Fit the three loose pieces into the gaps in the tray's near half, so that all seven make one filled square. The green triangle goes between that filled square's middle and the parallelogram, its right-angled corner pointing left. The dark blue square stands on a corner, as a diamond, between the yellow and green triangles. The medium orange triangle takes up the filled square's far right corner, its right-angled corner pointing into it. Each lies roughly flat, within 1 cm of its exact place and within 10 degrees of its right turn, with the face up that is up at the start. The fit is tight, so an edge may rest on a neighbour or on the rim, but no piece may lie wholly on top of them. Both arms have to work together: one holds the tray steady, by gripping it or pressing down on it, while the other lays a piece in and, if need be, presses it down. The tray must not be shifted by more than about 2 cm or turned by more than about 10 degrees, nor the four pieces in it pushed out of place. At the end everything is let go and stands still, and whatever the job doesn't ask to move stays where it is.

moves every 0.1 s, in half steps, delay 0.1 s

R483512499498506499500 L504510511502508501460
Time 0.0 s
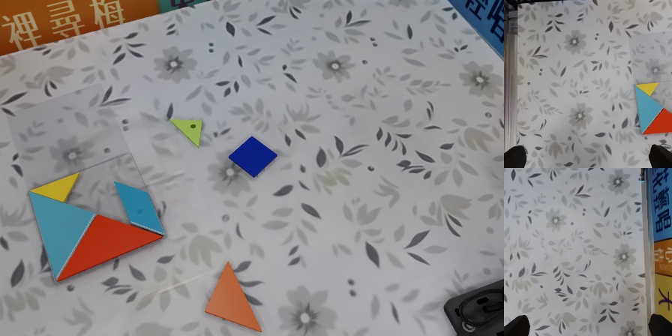C557 R574577370485588545594498535092 L406576312481586547594502534092

R465522500496512498500 L507518523504516502460
R444538499492522499500 L512530538506526501460
R436542502494532499500 L515530550510534502460
R440542508495538498500 L521526557514538502464
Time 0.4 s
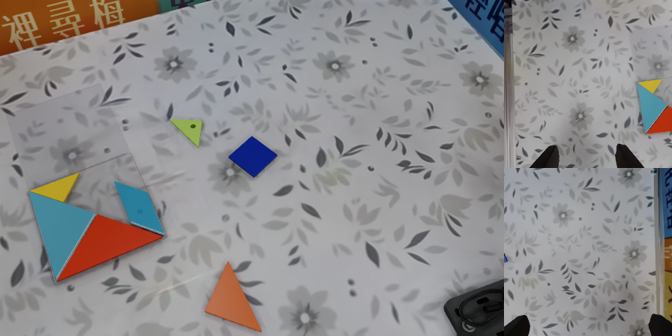C557 R565582368487590540594499534092 L406582314484587546596503528024

R442546514495544498500 L524526563517542501483
R443546516495548498500 L527526569518544499500
R443546514496546500500 L527526569518544499500
R442546512496546500500 L528528571518546499500
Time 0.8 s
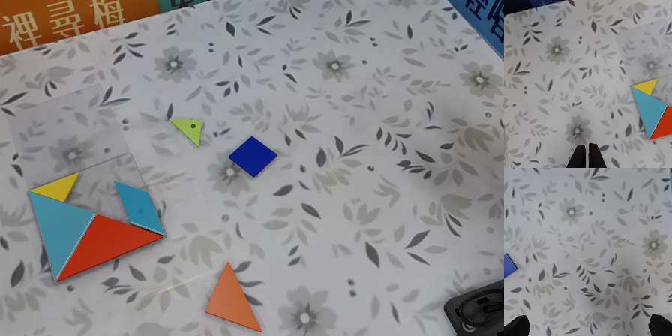C557 R554590368494593536598498520092 L407588321492585551599502512004

R441546509496546500500 L528530569518546499500
R440546508496544500500 L529528568517546497500
R438544507496544500500 L532528567517546497500
R435540508496544500500 L532530567518546495500
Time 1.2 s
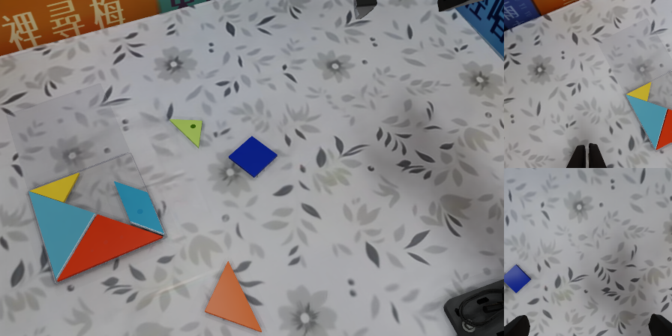C557 R543599367501595530600497504092 L409594329502584555600501494004

R437534509497542501500 L533530563518546495500
R435532508499542502500 L533530563518546495500
R435534504497542501500 L535530564518548495500
R435534504497540501500 L537530560516546494500
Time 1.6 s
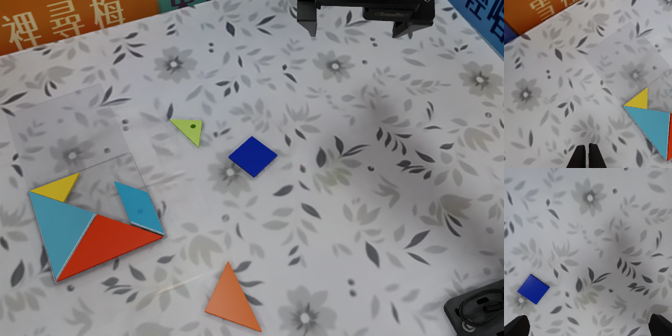C557 R531606368506597526599497488092 L411601337513581557597501476004

R436538502495540502500 L539532561517546492500
R437540498495540502500 L540534559517546492500
R437538498495538502500 L538532556517546492500
R433542494492538503500 L538532556515546491500
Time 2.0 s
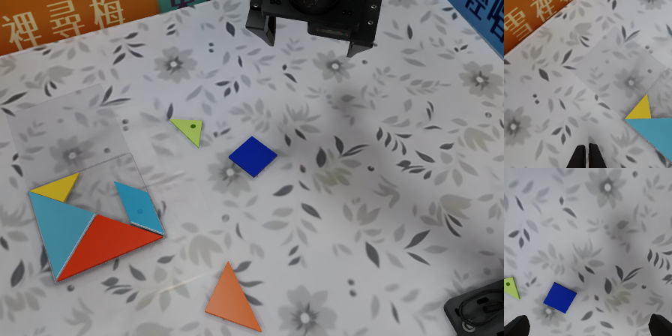C557 R520614369508597522596499472092 L413609345525580555591500459004

R432546492490538502500 L538528558516548489500
R436546487488536501500 L537520560517546490500
R438548481487536501500 L535514564520546489500
R440548478484536502500 L538514563522546490500
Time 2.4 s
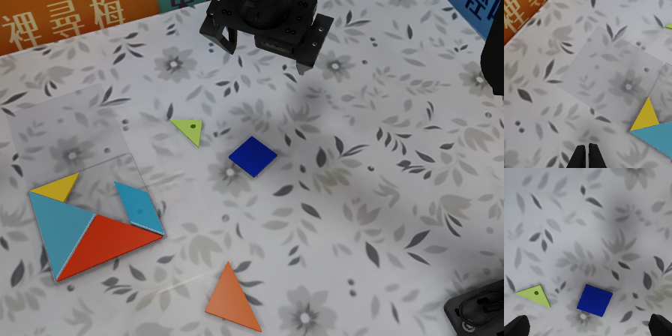C557 R507621370507598519591502458092 L415618351537578550582497443004

R445548476483536499500 L540516559520544489500
R448552475481536498500 L540524557516544488500
R449554473482536496500 L540528557517546486500
R451554472482534496500 L538528552514544484500
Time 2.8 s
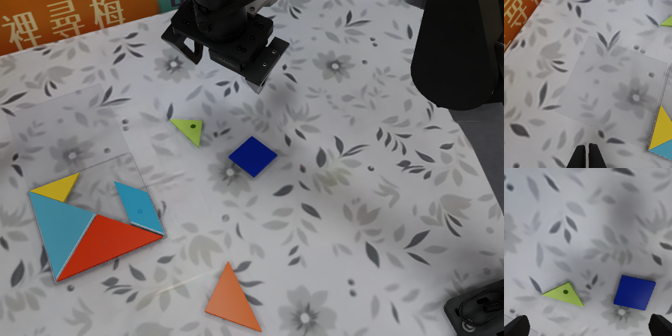C557 R494628371504599514583505444092 L417625361547575547570500429004

R456552470483532495500 L541534540512542483500
R466548468481530494500 L542534529507538484500
R477544468482526492500 L543530521505532483500
R492536468483522490500 L540518513503526484500
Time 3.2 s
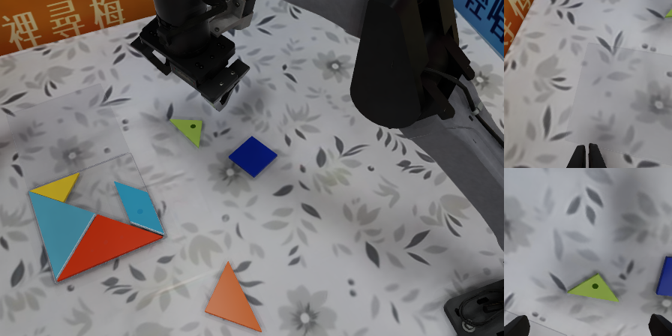C557 R483635371500599510575507434092 L418633368555572542558503418004

R501532468483518488500 L537514505501520483500
R506530467486514487500 L534510502500514485500
R507530468486512487500 L531512499498512484500
R513532466485510485500 L531512499498510484500
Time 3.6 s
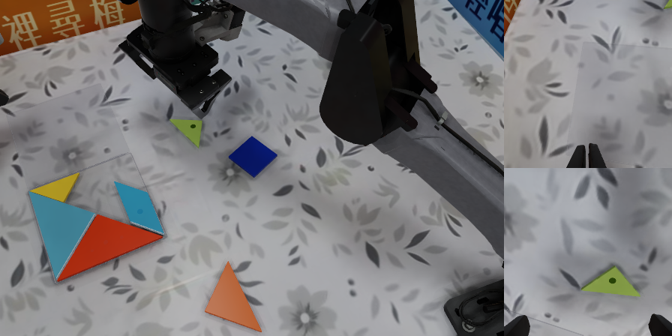C557 R479638371498600509570507429092 L419637369558572539553503415004

R512530468487510485500 L530512500498510484500
R513526471487508485500 L530506500498508484500
R512526473489506486500 L528506501500508485500
R514528473489506486500 L528506501500506485500
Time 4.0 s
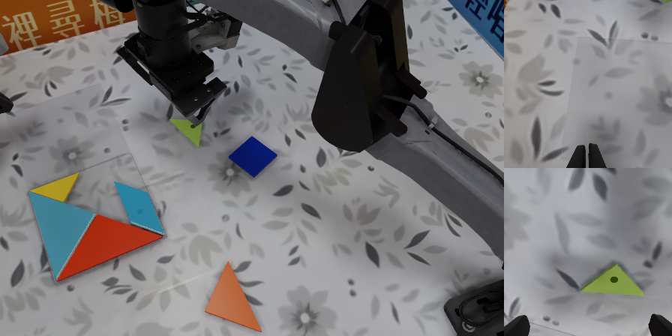C557 R478640370498600507568507427092 L420640369559572537552502414004

R514530473489504486500 L527508503500506485500
R517526472489504484500 L527506503500506485500
R518522473489504484500 L528506501500506485500
R520518474489504484500 L527502499499506487500
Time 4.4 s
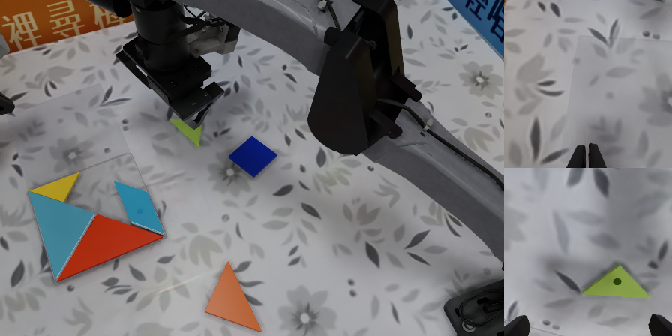C557 R478641370498600507567506426092 L420641369559571537551502414004

R519516476489502484500 L527500499499506487500
R521516477489502484500 L527500499499506487500
R521516477489502484500 L527500499499506487500
R521516477489502484500 L529500500499506487500
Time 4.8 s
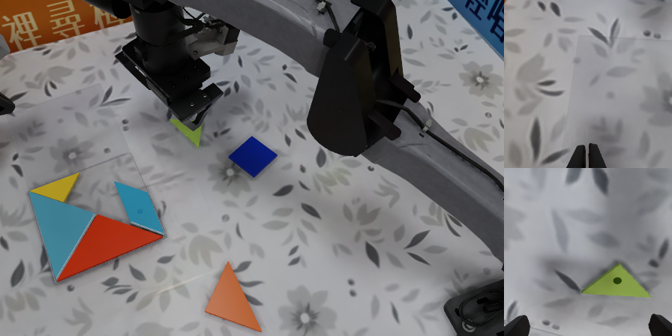C557 R477642370499600507567506426092 L420641369559571537551502414004

R521512477489502486500 L527500499499506487500
R521512477489502486500 L527500499499506487500
R521510477489500486500 L527500499499506487500
R522510479491502485500 L527500499499506487500
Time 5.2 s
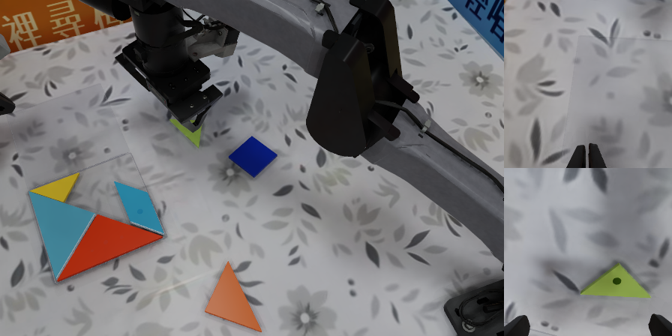C557 R477642369498600506567506426092 L420641369559571537551503414004

R523510477491500485500 L527498499499506487500
R522510479491500485500 L525498498499504487500
R522510479491500485500 L517498497498502490500
R522510479491500485500 L512496497497502492500
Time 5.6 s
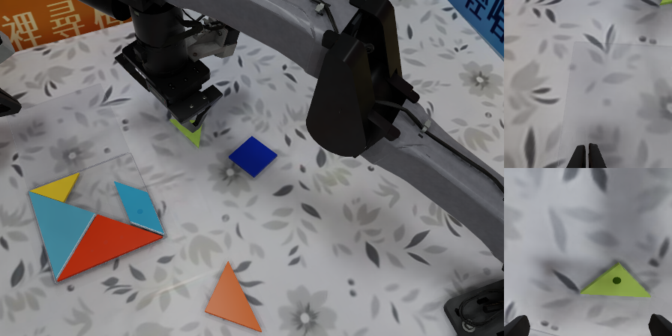C557 R477642369498600506567506426092 L422641369562569537550502413004

R522510479491502485500 L511498496497502492500
R522512479491500485500 L511496496499502493500
R525510478491500485500 L511496496499500493500
R526508481491500485500 L508496497499500493500
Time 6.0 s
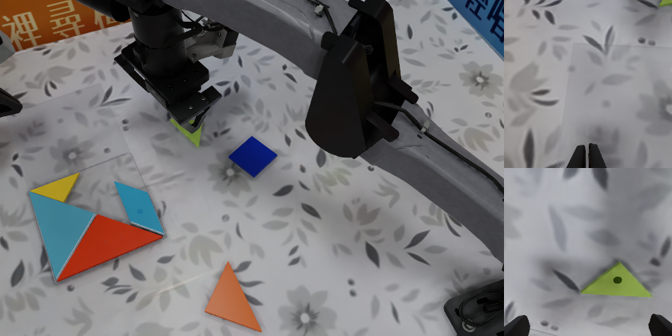C557 R477643369498600506567506426092 L422641369562569537549501413004

R526506481491502485500 L508496497498500495500
R526506481491502485500 L508496497498500495500
R526508481491502485500 L508496497498500495500
R526506481491500485500 L508496497498500495500
R526506481491500485500 L508496497498500495500
R526506481491500485500 L508498497498500495500
R526506481491500485500 L506498496
R526506481491500485500 L506498496
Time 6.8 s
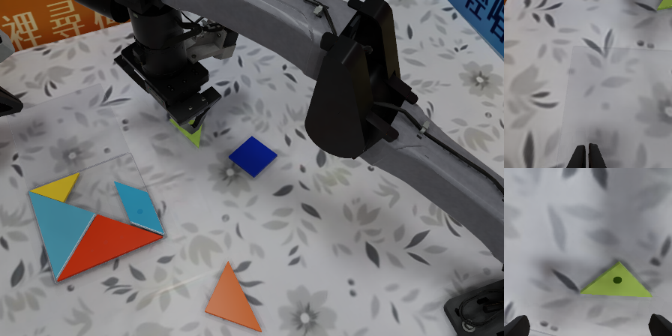C557 R477643369498600506567506426092 L423641370563568537549501413004

R526506481491500485500 L504500495
R526506481491500485500 L504500495
R527504483491500485500 L504500495
R527502483491502485500 L504500495
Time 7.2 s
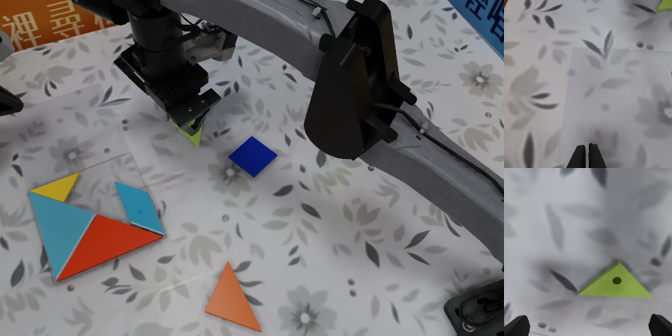C557 R477644369499600506567505426092 L423641370564568537549501413004

R526500485490502487500 L504500495
R526498485490502487500 L504500495
R526498485490500487500 L502502495
R529500484491500485500 L502502495
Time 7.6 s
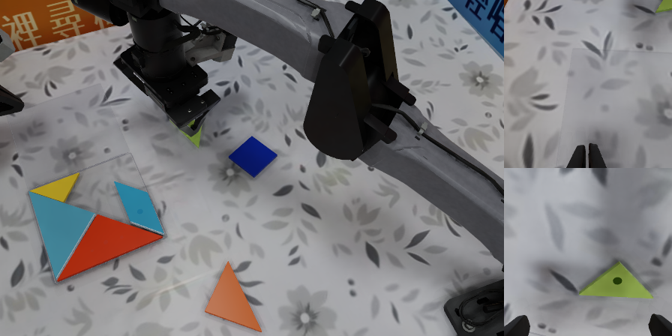C557 R477644369499600506567505426092 L423640370564567537549501413004

R529500484491500485500 L502502496
R529500484491500485500 L502502496
R530506481492500488500 L502502496
R529510478492500488500 L502502496
R528512477492502488500 L502502496
R506488487
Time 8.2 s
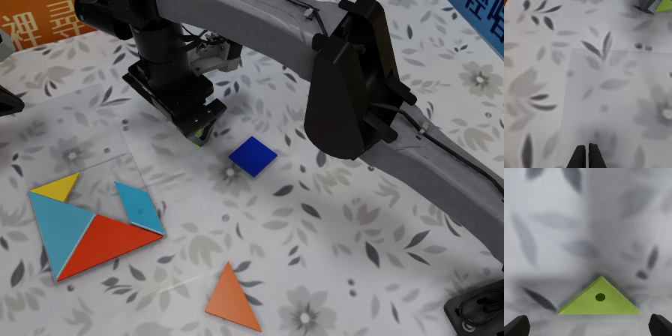C557 R482650365510600499567493426092 L423640369564567537549501413004

R500500500500500500500
R500500500
R493500506
hold
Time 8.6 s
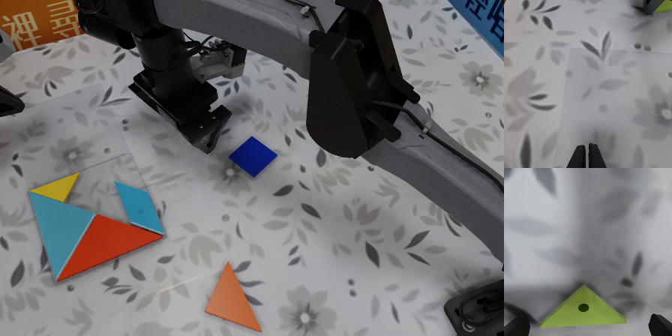C557 R482650365509600500567494426092 L423641369564568536549500413004

R504500500
R508498497
R508498497
R501500498500500500500
R488502501503502503500
R481502503504502506500
R481502503504502506500
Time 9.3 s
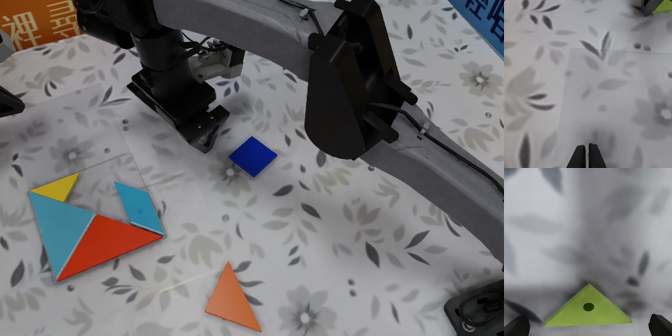C557 R481650365508600500567495426092 L423641369564568536549500413004

R488502503502502505500
R491500505
R493500506
R493500506
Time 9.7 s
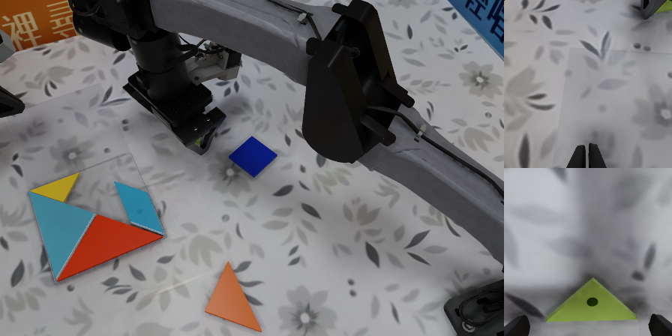C557 R480650365507600501567496426092 L423641369564568536549500413004

R494500504
R494500504
R494500504
R494500504
R496500505
R496500505
R495500507
R493500506
R493500506
R493498506503500503495
R495498507503500503495
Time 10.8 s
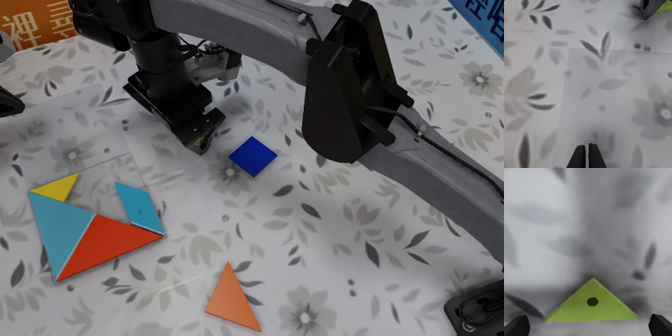C557 R480650365508600501566495425090 L423641369564568536549500413004

R495498507503500503492
R493498506503500503492
R495498507503500503492
R496498505503500503492
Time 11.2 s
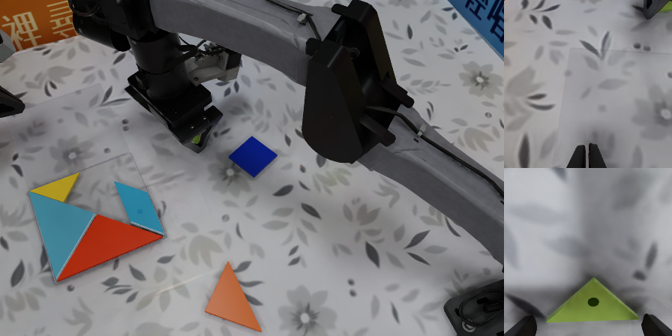C557 R480651365507600501566496425079 L423641369564568536549500413004

R495498507503500503492
R496498505503500503492
R493498506503498503492
R493498506503498503492
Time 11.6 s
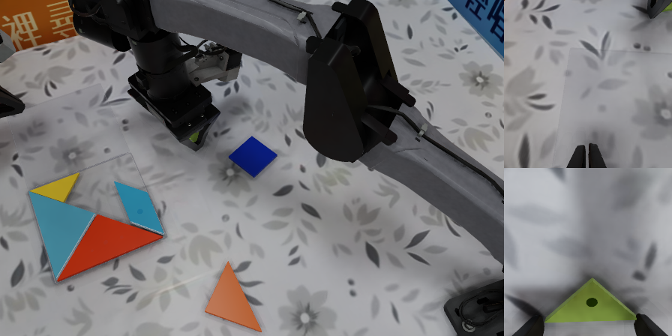C557 R480651365508600501566496425067 L423641369564568536549500413004

R493498506503498503492
R493498506503498503492
R492498508503498503495
R492498508503498503495
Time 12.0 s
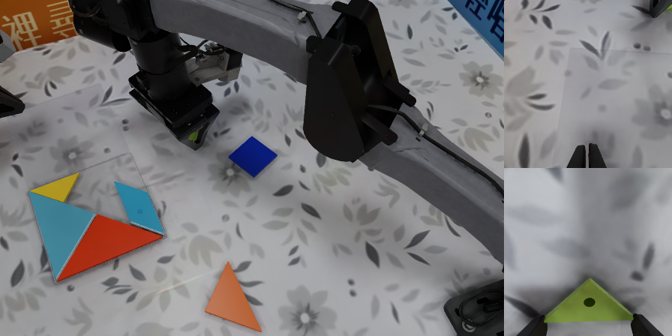C557 R480651365508600501566495425065 L423641369564568536549500413004

R492498508503498503506
R492500508
R492500508
R493500506
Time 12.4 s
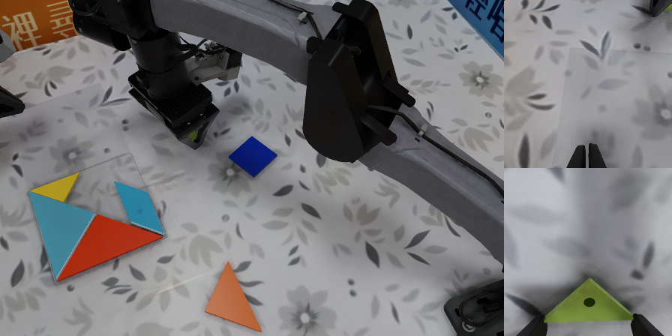C557 R480650365507600501566496425065 L423641369564568536549500413004

R496500505
hold
R498500504
R497498503
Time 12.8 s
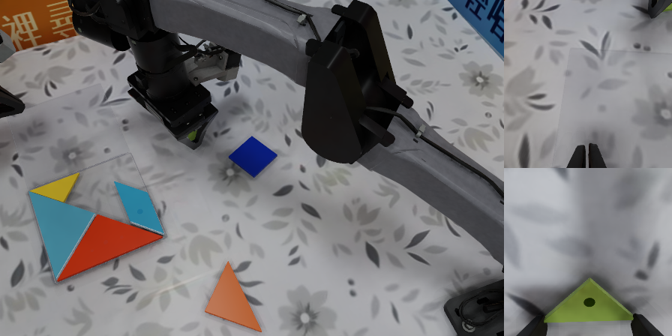C557 R479651365507600501566496425065 L423641369564568536549500413004

R497498503
R497498503
R497498503
R497498503
R497498503
R496498505
R497498503
R497498503
R497498503
R497498503
R497498503
R497498503
R497498503
R496498505
R496498505
R496498505
R497498503
R493478506504500506500 L500508500
R490460509506500511500 L500514500
R491434505509494515500 L500524500
R489408504510490517500 L497530503
R478390501513478525500 L497530507
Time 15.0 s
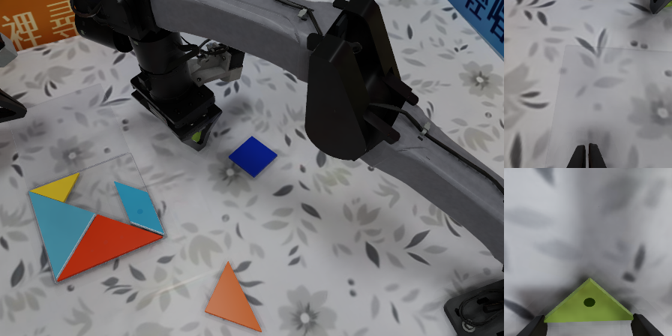C557 R482649363510600500567493426065 L424643368565568535549498413004

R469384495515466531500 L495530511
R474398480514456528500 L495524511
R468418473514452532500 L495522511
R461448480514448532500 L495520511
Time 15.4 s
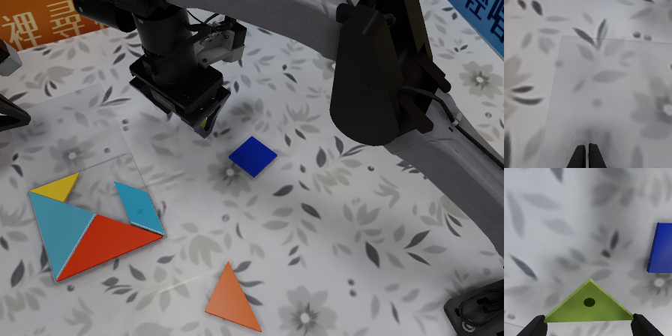C557 R484638359505600502579497439062 L424646368565568535549497413004

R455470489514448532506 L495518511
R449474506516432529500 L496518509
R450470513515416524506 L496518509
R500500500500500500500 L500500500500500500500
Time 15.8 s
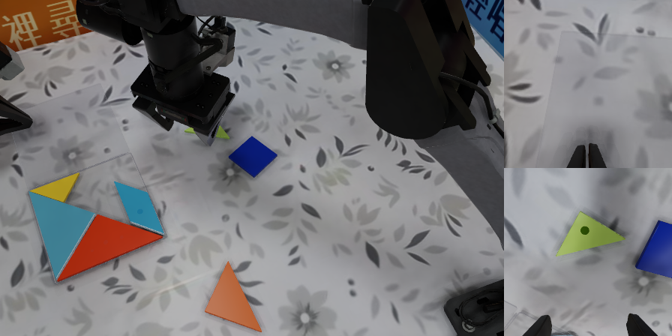C557 R483639356501600503594500465058 L424648368565568535549498413004

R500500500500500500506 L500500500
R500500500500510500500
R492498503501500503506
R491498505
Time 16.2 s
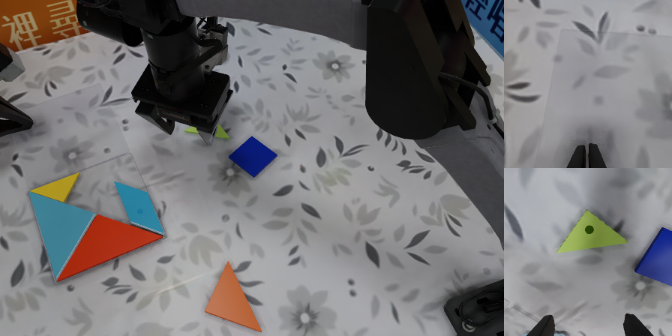C557 R485639355503600502594497466053 L424648368565568535549498413004

R489498506502500505506
R487498505504502506500
R486498507504502506506
R486498507504502506500
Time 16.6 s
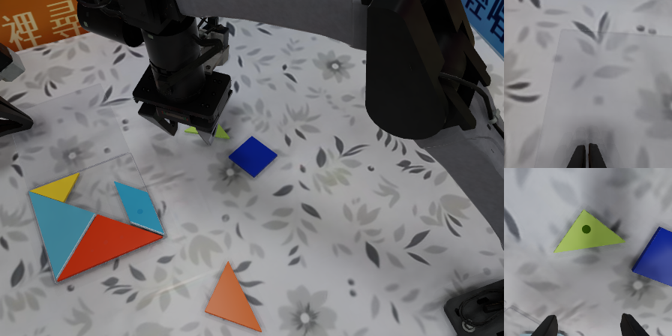C557 R485639355504600501594497466048 L424648368565568535549498413004

R486498507504500506506
R486498507504500506500
R486498507504500506506
R486498507504502506500
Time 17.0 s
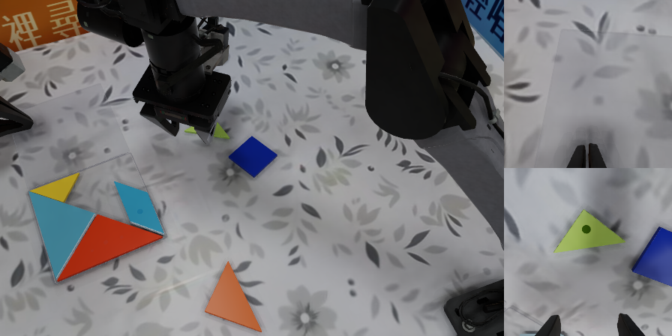C557 R485639355504600501594497466044 L424648368565568535549498413004

R486498507504502506506
R486498507504502506500
R486498507504500506506
R488498508504500506500
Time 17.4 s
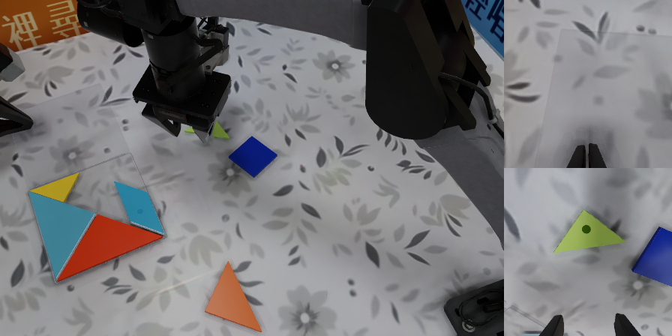C557 R485639355504600501594497466039 L424648368565568535549498413004

R486498507504500506506
R486498507504502506500
R486498507504502506506
R486498507504500506500
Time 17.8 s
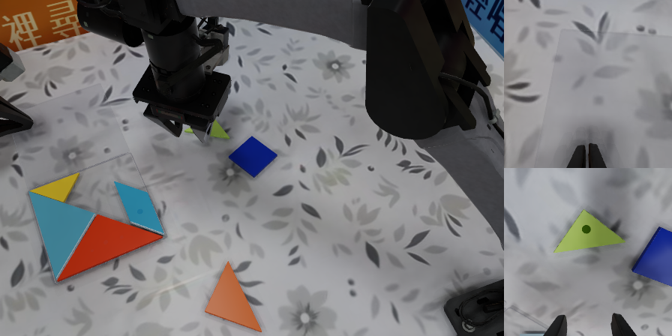C557 R485639355504600501594497466034 L424648368565568535549498413004

R486498507504500506506
R486498507504500506500
R486498507504500506506
R486498507504502506500
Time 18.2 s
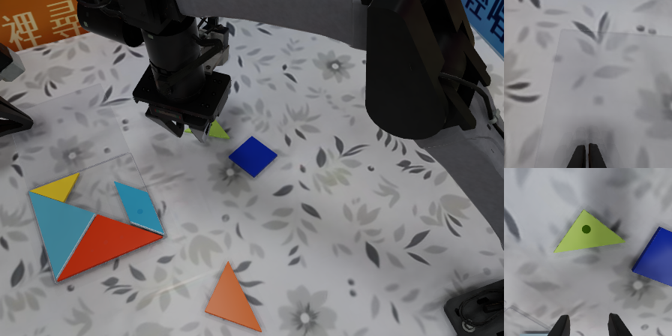C557 R485639355504600501594497466030 L424648368565568535549498413004

R486498507504502506506
R488498508504500506500
R488498508504500506506
R488498508504500506500
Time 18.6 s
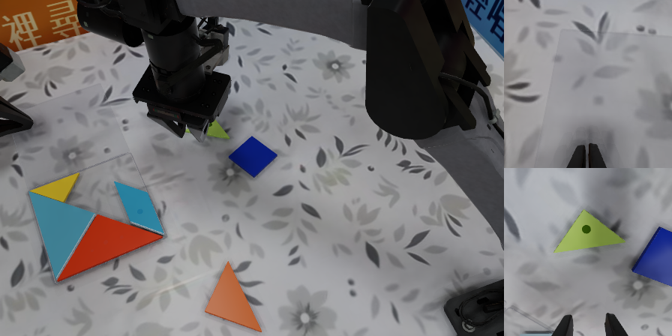C557 R485639355504600501594497466025 L424648368565568535549498413004

R489498506502502505506
R489498506502502505500
R489498506502500505506
R489498506
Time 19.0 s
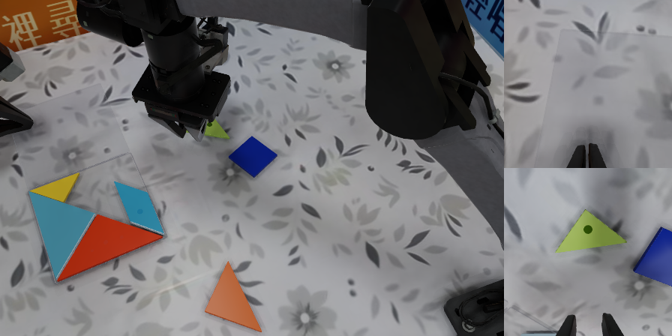C557 R485639355503600502594497466020 L424648368565568535549498413004

R489498506502500505506
R491498505
R491498505502502505506
R492498503
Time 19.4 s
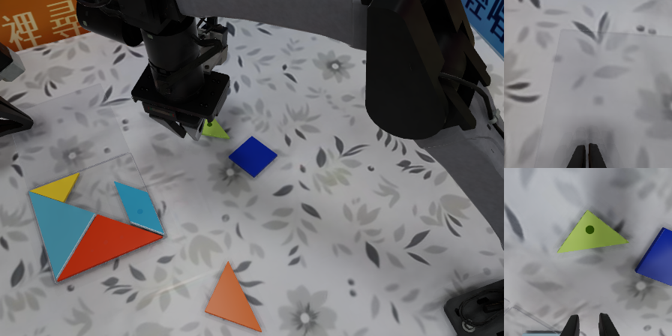C557 R484639355502600502594498466016 L424648368565568535549498413004

R494498504501500503506
R497498503
R497498503501500503506
R497498503
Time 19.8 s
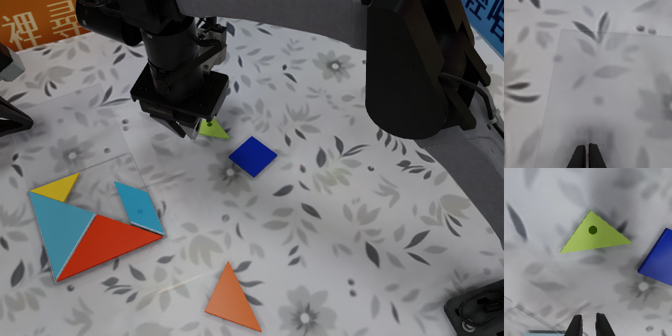C557 R484639355502600502594499466011 L424648368565568535549498413004

R497498503501502503506
R497498503
R497498501501502503506
R497498503
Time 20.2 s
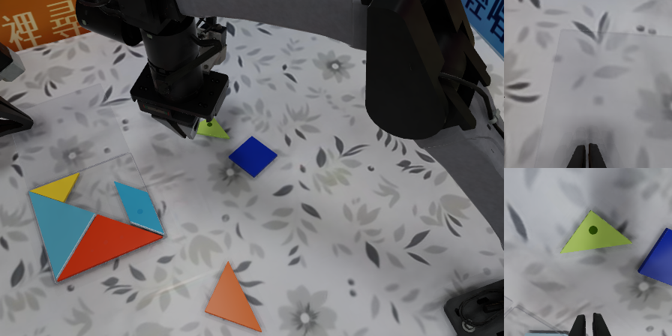C557 R484639355502600502594499466006 L424648368565568535549498413004

R497498501501500503506
hold
R497498501501500503506
R497498501
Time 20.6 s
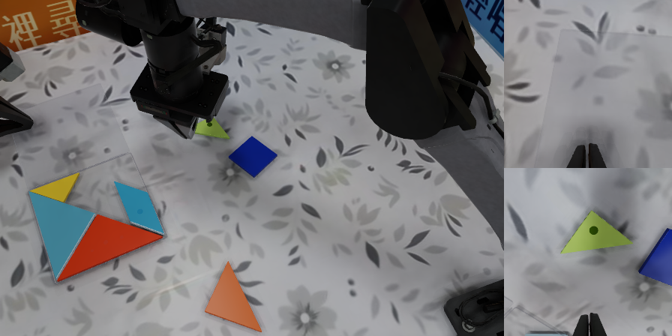C557 R484639355502600502594499466002 L424648368565568535549498413004

R497496501501500503506
R497496501
R497496501501502503506
R497496501501500503500
R498496504501496503500
R498496504501488503500
R499498506499480502500
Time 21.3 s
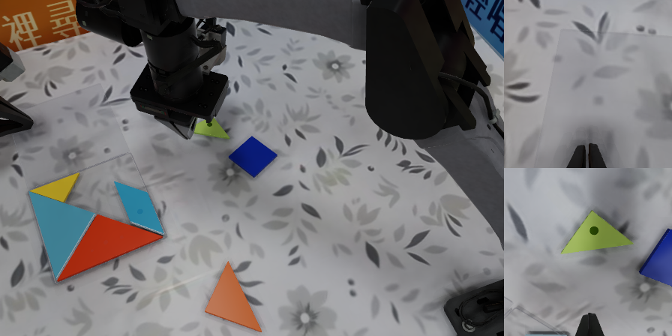C557 R484639356502600502594499467000 L424648368565568535549498413004

R502498510499472502500
R503498512499464502500
R504500515499456502500
R504502515499450502500
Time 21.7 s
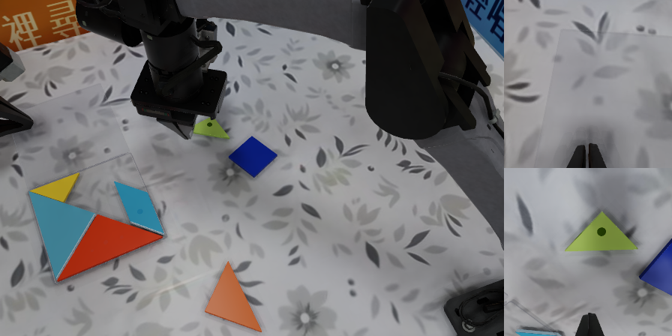C557 R484639356502600502598499483000 L424648368565568535549498413004

R506502520498444504500
R507502523498440504500
R508500526500436504500
R506498527499432506500
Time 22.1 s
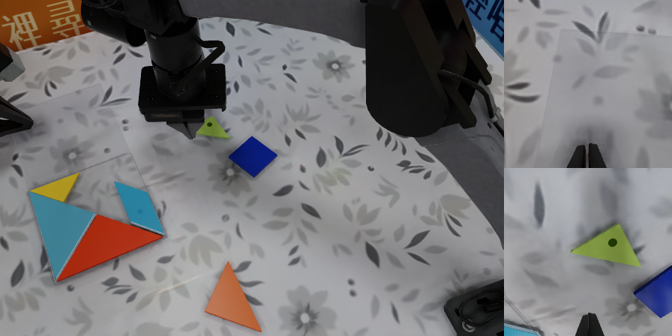C557 R485641357502600502599498511000 L424648368565568535549498413004

R505496524499428506500
R504492526500428509500
R504492526500426509500
R504490526500426509500
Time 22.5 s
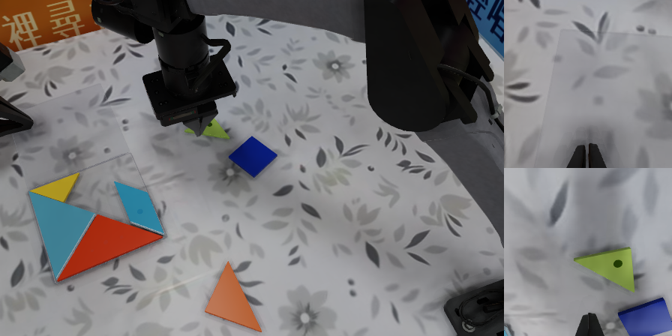C557 R487643360503600500590497544000 L424648368565568535549498413004

R500482529501426512500
R501482527503426512500
R502484525503428512500
R500480524503430512500
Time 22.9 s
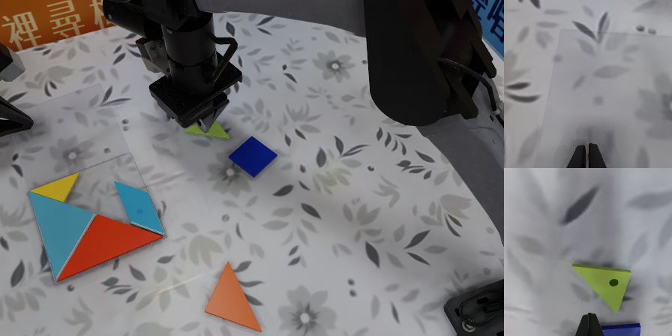C557 R489646362503600500569498572000 L424648368565568535549498413004

R495470526504434515500
R495468526504438515500
R496468524504444515500
R497470521504450515500
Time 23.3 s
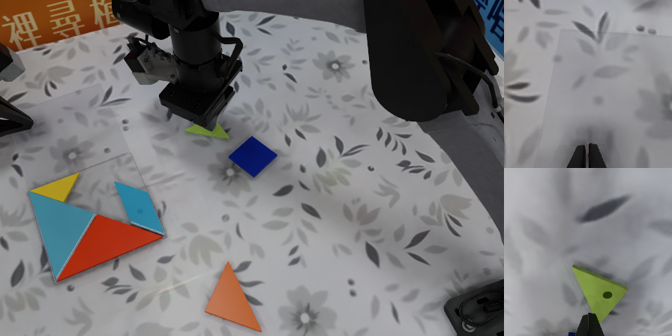C557 R490646364502600500544499590000 L424648368565568535549498413004

R496470520504456515500
R495466517504464515500
R492462518504472515500
R493462516504480515500
